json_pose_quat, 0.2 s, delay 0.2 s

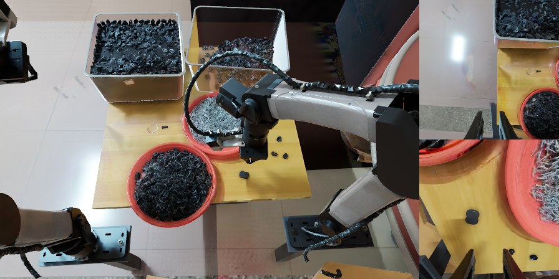R 194 -120 76, -1 -2 -100, 99 -12 -1, 32. L 277 347 314, 48 -1 -88, 2 -100 2, 20. Camera -121 5 714, 50 -3 -87, -6 -100 0
{"right": {"position": [0.194, -0.120, 0.076], "rotation": [0.002, 0.749, 0.663, -0.009], "gripper": 0.032}, "left": {"position": [0.277, 0.347, 0.314], "rotation": [0.007, 0.969, 0.014, 0.246], "gripper": 0.020}}

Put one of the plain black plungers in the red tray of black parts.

{"right": {"position": [0.228, -0.207, 0.047], "rotation": [0.002, 0.822, 0.570, -0.002]}, "left": {"rotation": [0.007, 0.969, 0.013, 0.247]}}
